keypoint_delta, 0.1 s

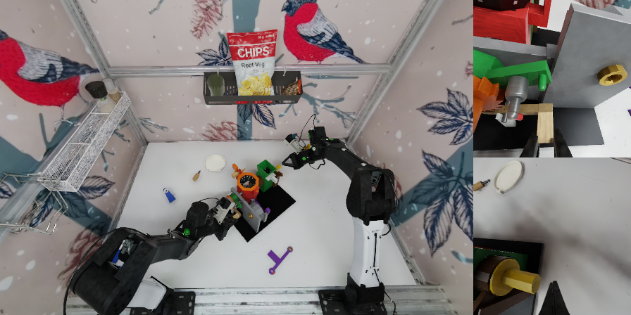R 217 708 570, -66 71 26, 65 36 67, 0. L -20 745 316, 75 49 44, 59 -19 -79, 14. Camera 798, -1 76 65, 100 1 0

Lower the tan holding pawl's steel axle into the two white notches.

R500500500500500500500500500 L506505492480507527495496506
